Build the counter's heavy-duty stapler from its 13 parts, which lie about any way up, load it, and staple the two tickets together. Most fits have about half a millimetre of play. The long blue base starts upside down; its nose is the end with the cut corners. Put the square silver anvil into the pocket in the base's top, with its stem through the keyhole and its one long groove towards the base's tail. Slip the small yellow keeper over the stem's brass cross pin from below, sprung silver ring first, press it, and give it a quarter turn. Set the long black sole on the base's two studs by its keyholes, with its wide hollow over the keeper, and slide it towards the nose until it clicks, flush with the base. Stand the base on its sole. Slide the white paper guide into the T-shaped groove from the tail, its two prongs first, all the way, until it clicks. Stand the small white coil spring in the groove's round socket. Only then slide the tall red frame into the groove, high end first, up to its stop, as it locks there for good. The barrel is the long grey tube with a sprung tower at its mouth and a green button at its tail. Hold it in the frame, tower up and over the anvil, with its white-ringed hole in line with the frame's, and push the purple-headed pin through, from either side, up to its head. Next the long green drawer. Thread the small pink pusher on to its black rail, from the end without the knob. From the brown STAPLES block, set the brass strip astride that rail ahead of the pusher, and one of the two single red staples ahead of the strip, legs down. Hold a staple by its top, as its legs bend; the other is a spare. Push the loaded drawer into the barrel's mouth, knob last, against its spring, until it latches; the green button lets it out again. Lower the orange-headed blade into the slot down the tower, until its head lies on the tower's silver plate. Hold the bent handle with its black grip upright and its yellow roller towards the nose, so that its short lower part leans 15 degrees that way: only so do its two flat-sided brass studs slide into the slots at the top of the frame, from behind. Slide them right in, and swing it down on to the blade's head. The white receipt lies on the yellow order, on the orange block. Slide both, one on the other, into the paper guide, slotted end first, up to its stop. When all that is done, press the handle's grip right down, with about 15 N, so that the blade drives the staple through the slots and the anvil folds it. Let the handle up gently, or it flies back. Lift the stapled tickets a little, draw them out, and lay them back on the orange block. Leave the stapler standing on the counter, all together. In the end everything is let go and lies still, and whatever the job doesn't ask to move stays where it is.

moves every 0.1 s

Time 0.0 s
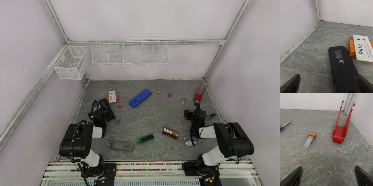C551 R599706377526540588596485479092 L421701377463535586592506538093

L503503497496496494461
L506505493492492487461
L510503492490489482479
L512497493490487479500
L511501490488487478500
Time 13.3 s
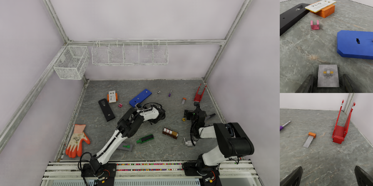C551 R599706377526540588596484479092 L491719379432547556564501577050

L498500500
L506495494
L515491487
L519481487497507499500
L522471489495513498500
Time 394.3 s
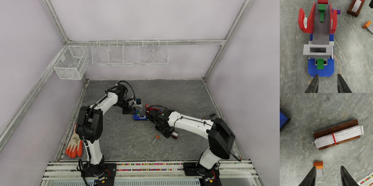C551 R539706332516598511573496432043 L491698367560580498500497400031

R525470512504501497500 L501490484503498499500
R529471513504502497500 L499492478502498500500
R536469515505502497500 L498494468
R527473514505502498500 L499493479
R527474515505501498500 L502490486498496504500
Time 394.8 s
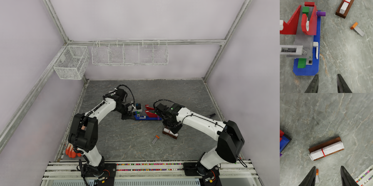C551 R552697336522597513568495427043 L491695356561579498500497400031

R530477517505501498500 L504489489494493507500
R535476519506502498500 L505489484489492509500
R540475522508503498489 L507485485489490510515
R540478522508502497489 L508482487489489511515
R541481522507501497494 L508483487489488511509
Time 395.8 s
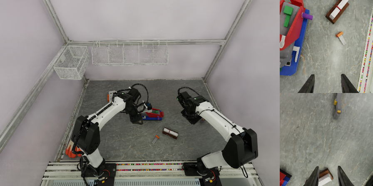C551 R582689348532593517557495418033 L501688344545589488520477405044

R532496519507499496500 L509504493491488514500
R539498521507501496500 L515503493491488515500
R531496518507500496500 L511502494494491512500
R529496521508500496500 L509503495494489513500
R531499522508500496500 L510505495494488514500
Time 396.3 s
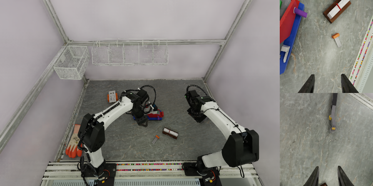C551 R594691352536592517553495416033 L507688340534593484533472410044

R539502524508501496500 L515506495494487516500
R531500520507501496500 L511506495496490512500
R529503522507500496500 L510508495497489513500
R531507524507500495500 L510509496497487515500
R538512526507501495500 L515510497497486517500
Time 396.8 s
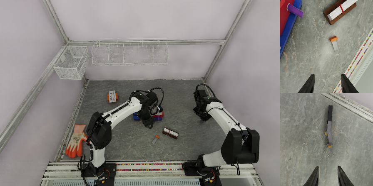C551 R607695355540590518549496413033 L515690337524596483546473415044

R531507522507501495500 L511510497498490513500
R529507525508500495500 L509513496499488515500
R531509526509501494500 L510515497500486516500
R532511526508501495500 L513516498501486516500
R534514524508503495500 L518525496502485518500
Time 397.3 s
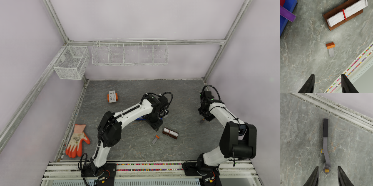C551 R619702359545588518544496410033 L523695334513598484559480422044

R531513525509502495500 L518529496504483519500
R523507522509501495500 L512524500504485516500
R518505520508500496500 L507525502505486514500
R514501519508499496500 L502522504506487513500
R513502518507499497500 L503522505506488512500
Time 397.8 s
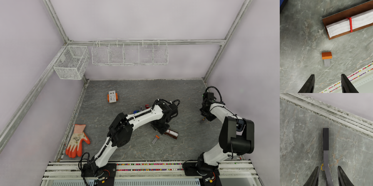C551 R625707363547586520542497409033 L529704332501599489572492431044

R512501514506500497500 L502518505505491509500
R511501512505500498500 L501517502504494507500
R510501510505500498500 L500515503503496505500
R510502509504500498500 L500516503503497504500
R509502509503500498500 L498518502502498505500
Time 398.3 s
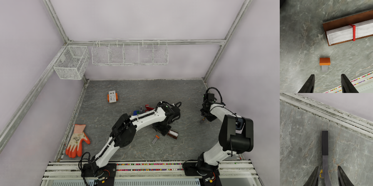C551 R627710363548586519541497409033 L532707332499600491576495435044

R507500510504499498500 L495519501501499506500
R507497510504499498500 L493520500500499506500
R507495510505499498500 L491520499500500507500
R506494510505500498500 L490519499500500507500
R506494510505500498500 L492515500500500506500
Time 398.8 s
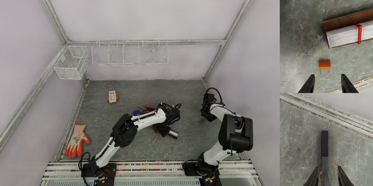C551 R627711363548586519542497409033 L531711331497599490576496435044

R506495509505500498500 L493513501500500505500
R506495508504500498500 L494511501501500505500
R504496506 L493511501501500505500
R502497504 L493510501501500506500
R501498502 L493510501500500506500
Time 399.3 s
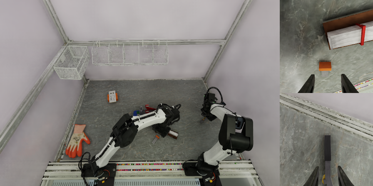C551 R628710365549584522542500409033 L531712331497600491576497435044

L494508501500500505500
L495505500500500504500
L497500500
L498497500
L499497500
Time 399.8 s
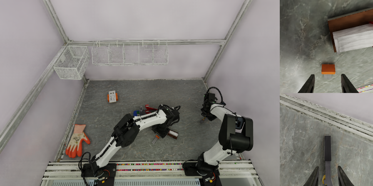C551 R629710365549584522542500409033 L529714331492599491576500435044

L501497500
L502497501
L502498501
L502499501
hold
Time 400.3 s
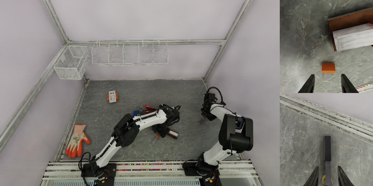C551 R629710365549584522542500409033 L529714331492599491576500435044

hold
R504505504 L502507500501501498500
R507510507501499500500 L503512499501502498500
R508511508 L503514499501502498500
R507510509 L500514498
R505509508 L498513498500501500500
R504510507 L496513497
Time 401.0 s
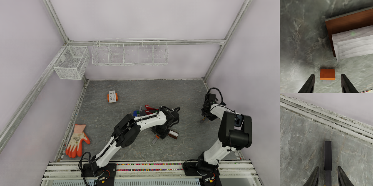C551 R632713367550584522541499409033 L529717331493599491576500434044

R503508505 L498509498
R502509503 L498508499
R501510502 L499505499
R501512500500500502500 L499504499
R500514498 L499504499
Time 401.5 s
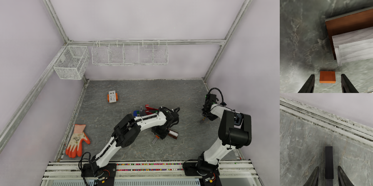C551 R634715368551583523541500409033 L529719330493599491576500434044

R498512498499499503500 L498504499
R498509498 L499503499
R497508498
R496508498
R495508498499499503500
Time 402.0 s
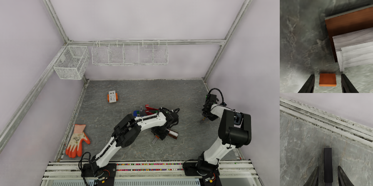C551 R634716368551583522541499409033 L529720330493599491575500434044

R495508498499499503500
R496507498
R497505498
R498503499
hold
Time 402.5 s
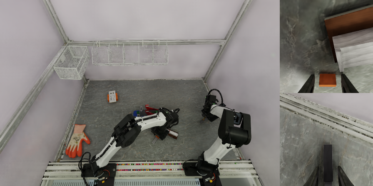C551 R633718368549585522542499409033 L529720330493599491575500434044

hold
hold
R500500500500500500467 L499499500500500500460
R501500500500500500467 L500499500500500500460
R501500500500500500487 L500499500500500500474
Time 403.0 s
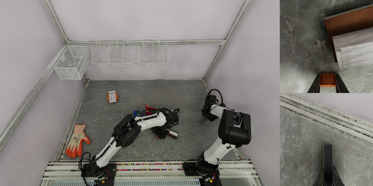C551 R633718368548585522542500409014 L529720330492599491575500434025

R500500500500500499487 L500498500500500500475
R500500500500500499486 L500498500500500500475
hold
R500491498499500500490 L500490500
R499483496498500500490 L499482499
R492473500499491501490 L500466505502503493490
R485463504500483501490 L503451512505507486490
R478461510503477500490 L502441516507509481490
R475464513504476499490 L499441517508510480490
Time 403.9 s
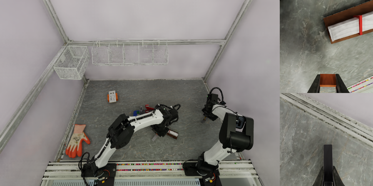C551 R631712367545585525550499414014 L529709331499600495571497429025

R474475512503478500490 L498456516506508483490
R472490509501478500490 L499464516506509483490
R471499506501478500490 L500465516506510482490
R474499507502481500490 L502468515505510483490
R480500509504482500490 L503461519507510481490
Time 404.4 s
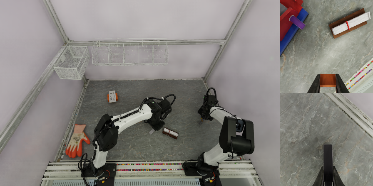C551 R621712368537587534571497430014 L524694336516599502562491422025

R487501512506482499490 L503458521508511479490
R491500511507485499490 L503466518507510482490
R494499511507490499490 L502463520508511480490
R497496513508494499490 L502462523509512478490
R499493513507497499490 L503469519507510481490
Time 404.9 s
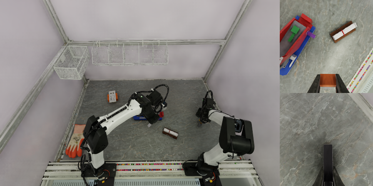C551 R618717369532586540581498441014 L521681343535593507551487415025

R499498509505498500490 L503465522509511479490
R498502506503499500490 L503462523510513477490
R498503504 L501461527512515474490
R498501504 L498459531513516473490
R499499503 L500462529515517472490
